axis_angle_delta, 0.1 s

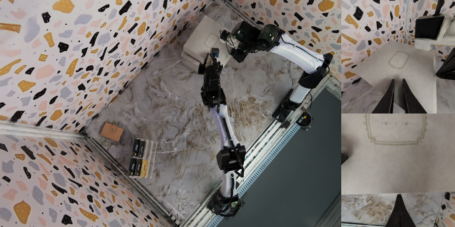R 407 -253 215, 29 -1 -96, 7 -100 3, 0. L 484 -167 233, 52 -79 -32, -84 -55 0, 16. Camera 367 282 1164, 10 -13 -99, -79 -62 0

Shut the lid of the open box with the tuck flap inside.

right position: -0.4 0.1 -0.8; rotation: 0.33 0.86 0.39 1.3
left position: 0.1 0.2 -1.6; rotation: 0.79 0.61 -0.01 2.4; gripper: 1.6
